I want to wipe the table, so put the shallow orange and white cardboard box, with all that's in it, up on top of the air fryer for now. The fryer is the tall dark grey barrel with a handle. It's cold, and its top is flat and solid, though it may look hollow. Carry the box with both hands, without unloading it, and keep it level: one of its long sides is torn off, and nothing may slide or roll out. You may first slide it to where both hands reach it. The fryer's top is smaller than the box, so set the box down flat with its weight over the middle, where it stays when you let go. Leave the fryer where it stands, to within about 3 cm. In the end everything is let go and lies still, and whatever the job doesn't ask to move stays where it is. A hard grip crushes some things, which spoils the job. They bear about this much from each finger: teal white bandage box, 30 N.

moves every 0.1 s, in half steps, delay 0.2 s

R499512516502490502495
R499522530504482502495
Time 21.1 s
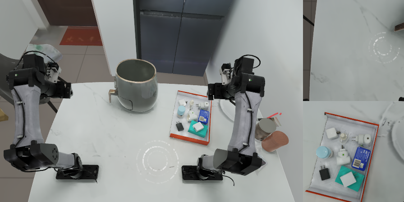C555 R581657371499587548600501500092 L404661372500590543600499502092

R495538553506468503492
R495546573511458507495
R494548587515450509492
R490548591517446511495
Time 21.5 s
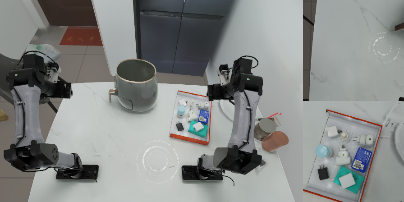C555 R581662375494588546599502510083 L404661372500590543600499502092

R487528574519456508500
R486528572519454508495
R486530572521452510495
R489528561517460509500
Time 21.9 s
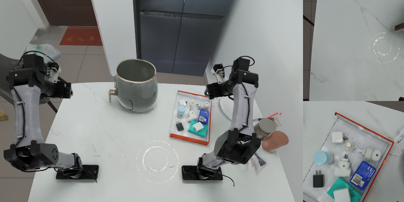C555 R581670386482587546595504530077 L404661372500590543600499502092

R488536563515458511494
R486538566517454511494
R487530555515460511500
R489532561517458511495
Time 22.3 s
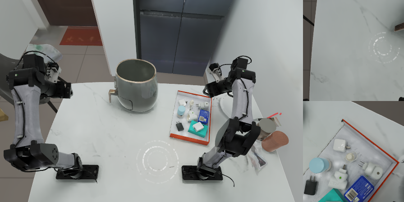C555 R580678394471585544588506548069 L404661372500590543600499502092

R490528565521454512495
R491512557521462510500
R491522559521460512495
R489526559521456512495
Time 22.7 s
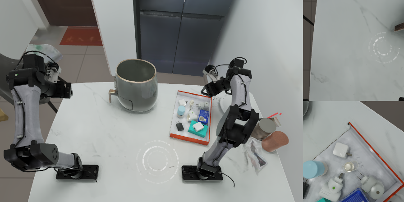C555 R580686401461583540579508561065 L404661372500590543600499502092

R491516553519462512500
R493532551517460513494
R490538547517456514495
R489526537515462515500
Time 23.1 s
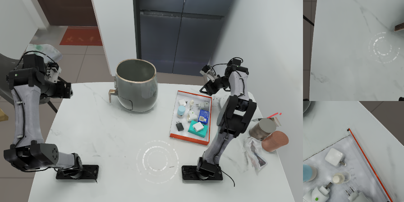C555 R580693409453581536566506575060 L404661372500590543600499502092

R489538531511460515495
R486540519507460515495
R486536519508464517500
R482538506504466518494
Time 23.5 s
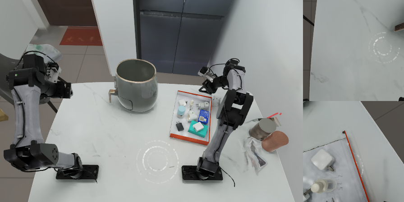C555 R580702418445578532549499587052 L404661372500590543600499502092

R482530496500470518494
R483520493500474518500
R483516491500478518500
R483512487498484518500
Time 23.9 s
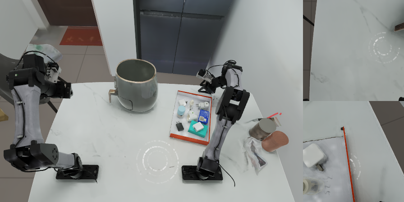C555 R580709422441576525536497593047 L404661372500590543600499502092

R485510485496486518495
R485508487495488516495
R485510487495488516500
R485512485494490519500
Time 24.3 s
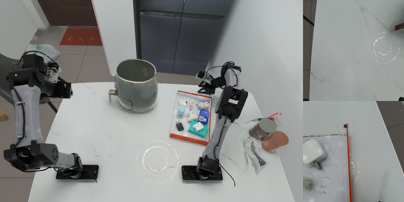C555 R580712422438576522529495596042 L404661372500590543600499502092

R485510485494490519500
R485504485492494519500
R486496483491496517500
R486492483491498517500
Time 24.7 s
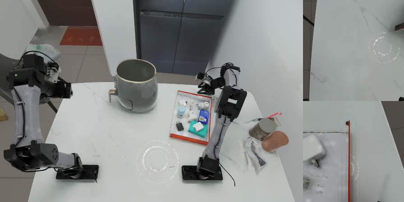C555 R580715422437575520524495597042 L404661372500590543600499502092

R487492485491500517500
R487492485491500517500
R489494485491500515500
R491496487493500511500
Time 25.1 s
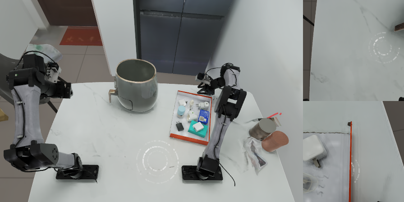C555 R579715422435574519523496597042 L404661372500590543600499502092

R493498491495500507500
R495498494
hold
hold
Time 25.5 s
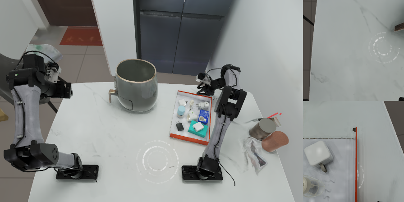C555 R578714420432571517523500597042 L404661372500590543600499502092

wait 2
R505514506
R509528509
R509542509
R509546507502502498500
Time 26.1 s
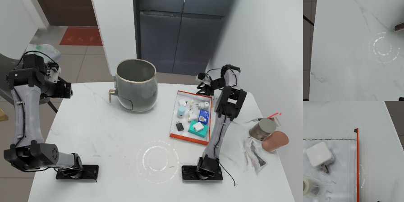C555 R578715420431571516523501597042 L404661372500590543600499502092

R509534507
R507534507506502497500
R507534507506502497500
R507534507
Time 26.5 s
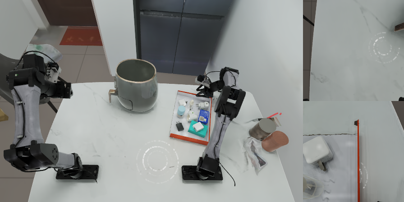C555 R578720420431571515523503597042 L404661372500590543600499502092

R505534508
R505532508
R505534506
R504536504
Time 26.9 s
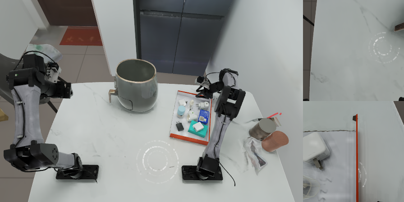C555 R579723420431571516524501597042 L404661372500590543600499502092

R502536504
R504530504
R504524504502502498460
R502518504502502498460
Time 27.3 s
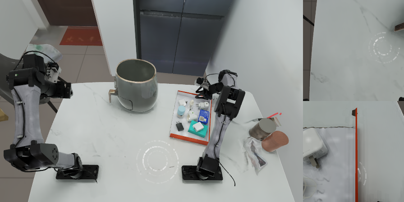C555 R579726420431571516524501597042 L404661372500590543600499502092

R502516502502502498479
R502516502
R502516502
R502516502
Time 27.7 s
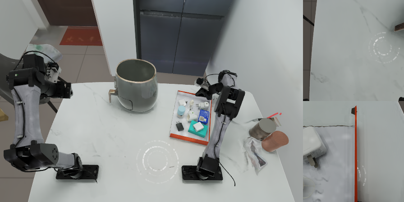C555 R579726421431570516524501597003 L404661372500590543600499502092

R502516502
R502516502
R502516502
R504516502501500494498
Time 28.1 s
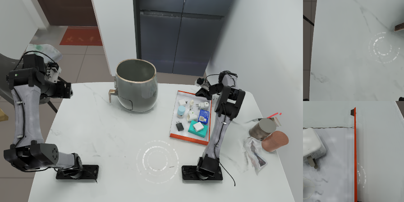C555 R579726421430569517524501597003 L404661372500590543600499502092

R502516502501500494498
R502516502499500494498
R502516502499498494498
R502516502499498494498
R502516502501498492498
R504516502499500492498
R502516502499500492498
R502516502501498492498
R502516502501498492498
R504510502502502496498
R506506501504508498498
R512506495504512496498
R517506488503518494498
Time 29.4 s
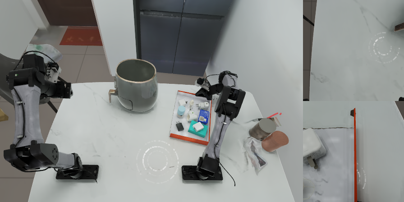C555 R579726421429568518525500597003 L404661372500590543600499502092

R522506476499524494498
R529506469497530492498
R533506461495536490497
R534506457495538488497
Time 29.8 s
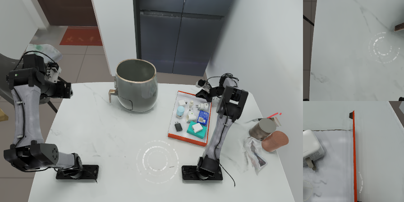C555 R579726418429565525532498595003 L404661372500590543600499502092

R532504451493540489497
R532504449493542489497
R525504448491544489497
R521502446491546489498
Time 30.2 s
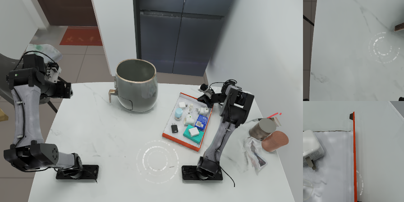C555 R581726409433564538548498588003 L404661372500590543600499502092

R515500444491546489498 L516508495502500500495
R511500441491548489498 L531516489504498500495
R507500441491548491498 L553528481508496501493
R503498444491550491498 L564524476514492503495
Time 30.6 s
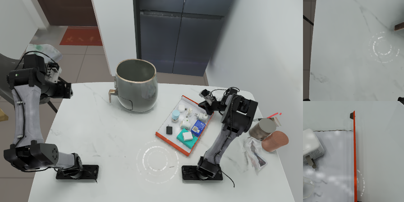C555 R581726400440565547561499579003 L405662372501591542600498501089

R507498463493540491498 L547510484516488505500
R503498466493540493498 L541508488518484504495
R497498464493540493498 L543516492518482502495
R492498459491540495498 L547522488516484503500
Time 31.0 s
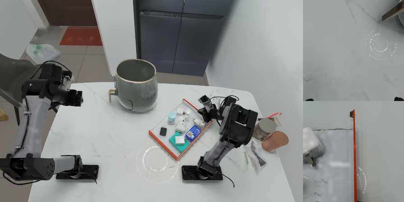C555 R579726390449566556574500567003 L416668368502590543600499498082

R484498453491542495498 L551520487520482502495
R476498454491542495498 L549518490522478502495
R474500456492540497498 L543516492520478502500
R472500458492538499498 L541518492520476500495
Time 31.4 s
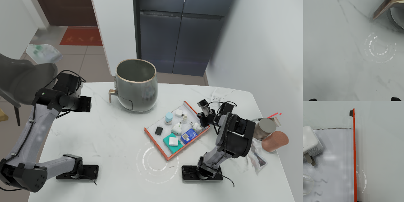C555 R576726383459567562583500555003 L427674364501589546600500498075

R472502458492538501498 L543522492522474500495
R474504460492536501498 L541522490522478500500
R472504460494536501498 L543522492524476498495
R472504460494536501498 L544522494524474498495
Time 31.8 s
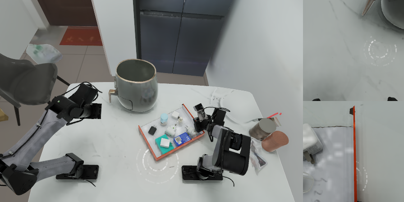C555 R569726375468569565590500544003 L438680360498587549600502500070

R474506462494534501498 L542522496522476498500
R477504464494534501498 L542530496522476500495
R477504466496534500498 L544538496522476500495
R481504470496532500498 L540534496520480500500
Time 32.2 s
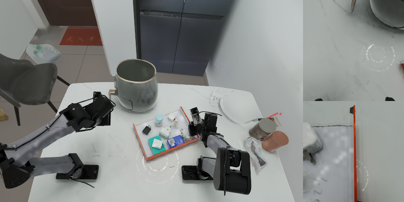C555 R562726369476570567594500534003 L449686356496584555600502504063

R484502473498530500498 L540536498520480498495
R486502475498530500498 L542540498522480498495
R486500477500528500498 L540540496520482500500
R484500477502526502498 L540548496522482500495
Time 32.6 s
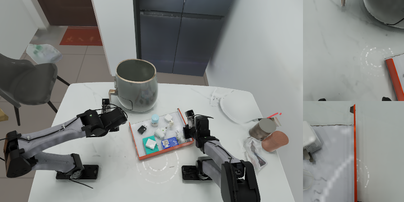C555 R556726365481571568596499528003 L458694353493581558600502508056

R484498479502524502498 L534548499522482498495
R486498483504522502498 L530546499522484500500
R489498485504520502498 L520542504520486500495
R493496487504516502498 L513534507520488498495
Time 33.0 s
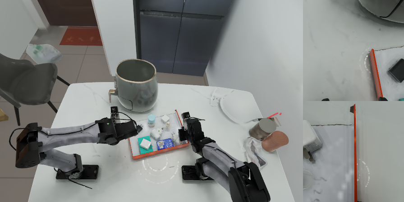C555 R551726362484571569597499523003 L465702350490578561599503512051

R495496488502514502498 L505530508518490500500
R495496492502512502498 L503524506516492501500
R495496492502510502498 L501518506514492503500
R493496493502508502498 L495514507514494503495
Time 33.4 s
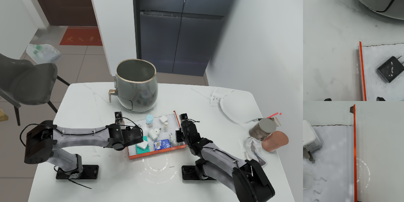C555 R549726360487570570598499520003 L469709350489576564599500516047

R491492495504506502498 L491514507512494505495
R490492495 L489514507513496507500
R488492495504502502498 L489514507513496507500
R486492497 L489514507513496507500
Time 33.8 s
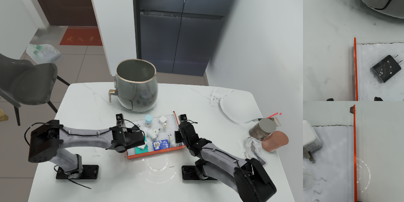C555 R547726359488570570598499518003 L470712350489575566598498518042

R490492497 L487508507511496507500
R490492499 L487502507511498507500
R492492499 L486498505511498507500
R492492499 L484498505509498509500
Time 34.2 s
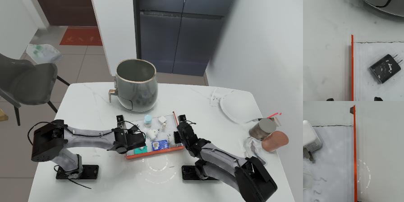C555 R547726359488570571598499518003 L471714350489574566598498519042

R492492499 L484496505509498509500
R492492501 L482496506509498509500
R494492501 L484498503507500509500
R496492502 L486498501505500508500
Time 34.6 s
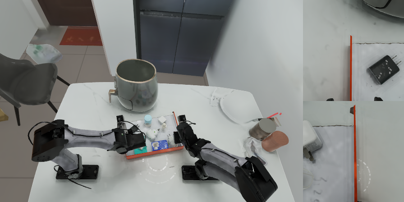C555 R546726359488569571598499518003 L471714350489573567598497519042

R498492502 L488500501503500506500
R498494502 L492500499
R498496502 L492502499
L496500498
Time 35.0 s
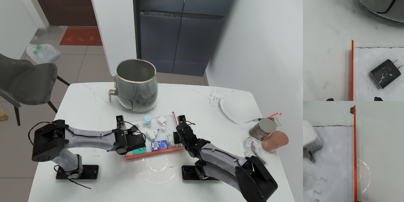C555 R546726358488569571598499518003 L469714351487570570598499519042

L496502498
L496500498
hold
hold
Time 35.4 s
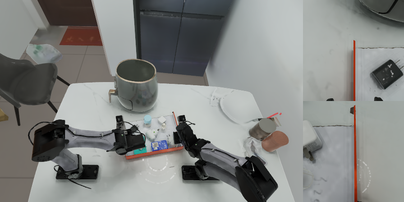C555 R546726358488569571598499518003 L469714351486570570598500519042

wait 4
L502512504
L503526508
R500496502 L503538510
L511546509
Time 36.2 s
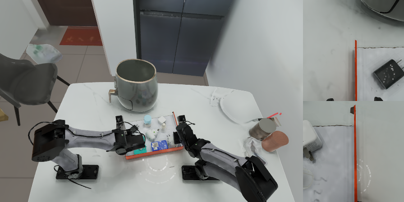C555 R546726358488570571598499518003 L468715351485570569598501519042

L517546511501502494500
L519544510501500492500
L519540510501500490500
L519536510503500490500
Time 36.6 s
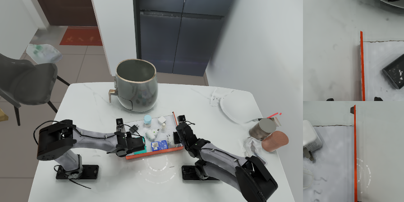C555 R546726358488570571598499518003 L467723350483571569598505519042

L519524510503500490486
L519514510501500490486
L519504510501500490492
L515502511501500490500
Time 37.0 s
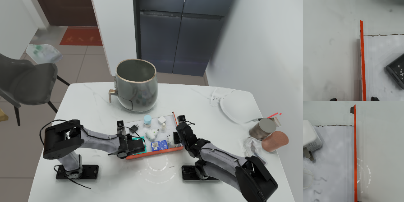C555 R546726358488570571598499518003 L467727350484571569598505518032

L513502509501500492500
L513502509501500492500
L511502507501500494472
L508502503500500496472
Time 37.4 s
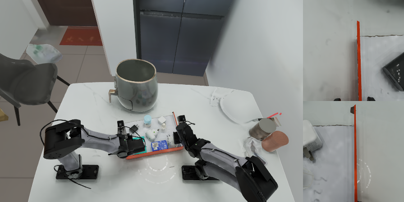C555 R546726358488570571598499518003 L468727351485570569598503518028

L504502502500500498490
hold
hold
hold
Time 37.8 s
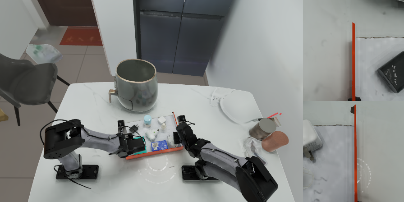C555 R546726358488570570598499518003 L469727352487570570598500518002

R498488502 L500492500
R498478502 L500480500
R498460504 L500464500
R499446506 L500446500
R497440508 L496436500
R493438511505500506498 L494430503
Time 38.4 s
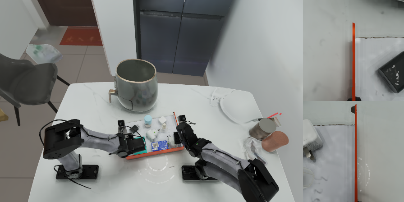C555 R547725357489571569598498518003 L470727351488571569598499518003

R491452511507498505498 L492442503
R489466511507498505498 L492456505503498506498
R487476511507498505498 L492464505504498504498
R487478513507498505498 L492466505
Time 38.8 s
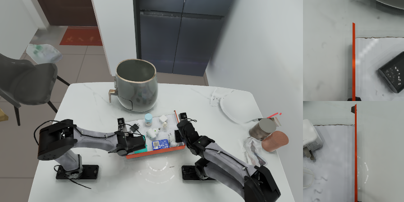C555 R547719357490572569598497517003 L470722351488572568598499518003

R487476513507498505498 L492466505504498504498
R487476515507498505498 L490466505504498504498
R487478513507498505498 L492470505504498504498
R489484513507498505498 L494478505
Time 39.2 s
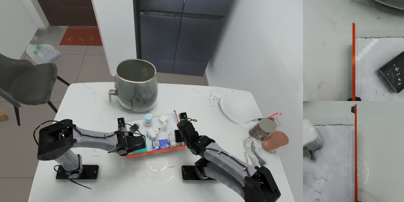C555 R547718357489572568598498518003 L470720351488572568598500518003

R493488509506498503498 L496486504
R495492509506500501498 L498492504
R495492509 L500494504
R497494508 L500496502
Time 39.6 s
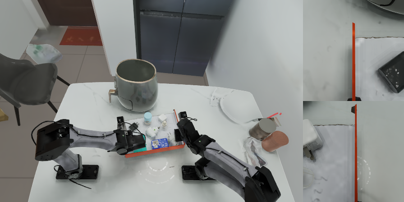C555 R546717357488572569598499518003 L469718351486572568598501518003

R499494506
R499496506
R498498504
hold
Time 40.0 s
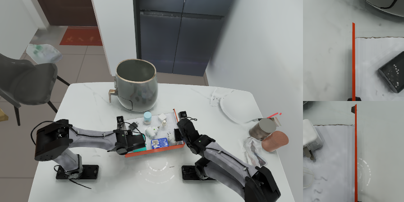C555 R546717358488571570598499518003 L469717351486571569598501519003

L504502500
L504502500
L504502500
L504502500
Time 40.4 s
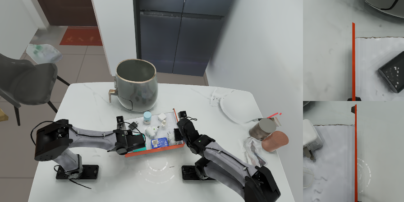C555 R545717358487570570598499518003 L469717352486571569598501519003

R506488495498502500498 L500488498498502500498
R509478491496502498498 L496472496498502504498
R511448489494504497498 L494442499496504504498
R515424485494506497498 L494416499497506506498
R518400480493510495498 L494394503497510506498
R522390472491514495498 L496382504495514509498
R523386468491518495498 L499378506493516509498
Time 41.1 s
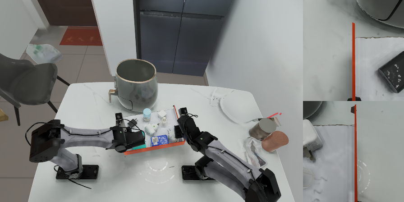C555 R545705359488569571598499518003 L468705353486570570598501519003

R523386464492520497498 L501378508493520509498
R521390464490520497498 L499384508491520509498
R523394464488520495498 L499390506491520509498
R521392464488518495498 L501392506489520509498
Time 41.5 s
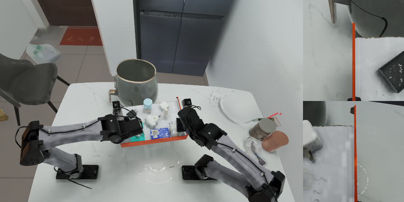C555 R545682357493567573599498511003 L468683355490569572599501513003

R521392462488516495498 L502394504489520507498
R515394470488512495498 L507396507489518507498
R514398481488510495498 L511400511487518507498
R503414512488506495498 L513418535486516505498
